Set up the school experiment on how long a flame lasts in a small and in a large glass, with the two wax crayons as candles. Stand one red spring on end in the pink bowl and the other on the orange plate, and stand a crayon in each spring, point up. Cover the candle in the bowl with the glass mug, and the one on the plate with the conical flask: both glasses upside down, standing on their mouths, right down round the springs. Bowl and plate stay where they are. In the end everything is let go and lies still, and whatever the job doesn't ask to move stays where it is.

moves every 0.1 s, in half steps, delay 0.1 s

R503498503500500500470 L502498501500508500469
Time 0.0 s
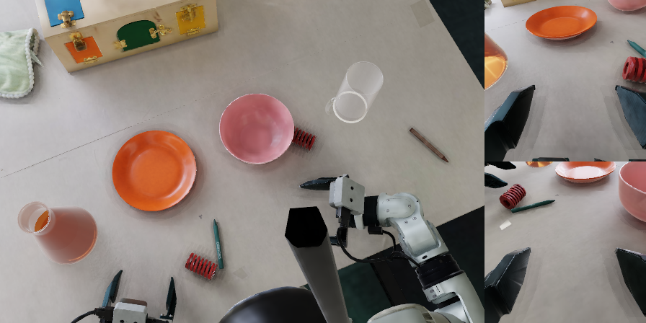C573 R522721297408537511516511598082e580697247 L460726270510537592599505488083e471697185

R504496506503502499470 L506494502497516501470
R510492514503504497482 L512488502495534503482
R516488522506506496500 L515484501492548504500
R521486530504510493500 L520480503490566505500
R524484536505512491500 L522480503487576506500
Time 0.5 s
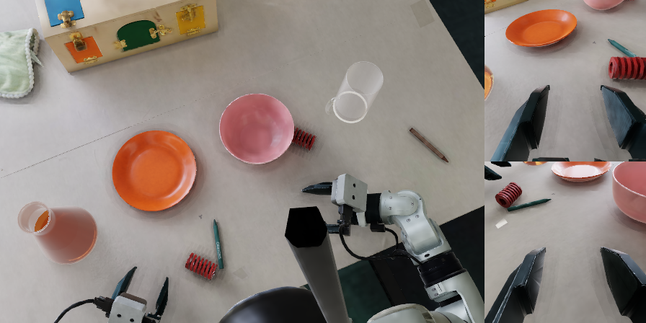C573 R524720299409538514518509598053e581696248 L463723270530540587593506464052e463696187

R529486539504514489500 L526482511481582513500
R532488542503516491500 L529486514480582516500
R535490546503518491500 L531494515478582522500
R537492548503520491500 L529498514478582526500
R536494550503520491500 L524502510482580534500
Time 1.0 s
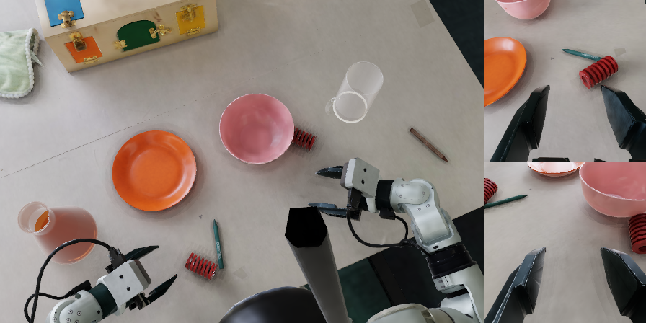C573 R530718308414545524529505596053e582694251 L471718273570553548551510414052e443692206

R535496552503522491500 L519508506487580540500
R531500557503522492500 L509510503490578541500
R531502559504522493500 L502510507493578540500e494466606
R528504556504520493500 L490510505490566530500e495450591
R524508548502518494500 L480510504488554523500
